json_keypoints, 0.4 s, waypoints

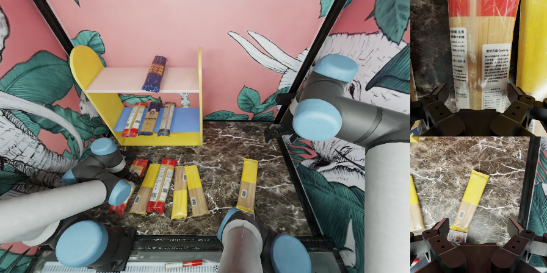R 337 -315 351, 8 2 -100, 14 -99 0, 84. L 269 340 35, -7 1 -100, -13 -99 0, 85. Camera -27 -59 798, 63 3 -77, 6 -100 1
{"right": {"points": [326.6, -316.9, 470.4, 329.2, -263.4, 350.9, 344.2, -366.8, 350.6]}, "left": {"points": [277.9, 338.5, 155.1, 262.2, 287.9, 35.3, 276.3, 391.9, 35.5]}}

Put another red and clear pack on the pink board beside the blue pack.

{"right": {"points": [326.9, -317.2, 470.2, 329.4, -263.4, 350.9, 344.4, -367.0, 350.4]}, "left": {"points": [278.6, 333.5, 156.3, 263.3, 282.9, 36.4, 277.5, 386.9, 36.7]}}
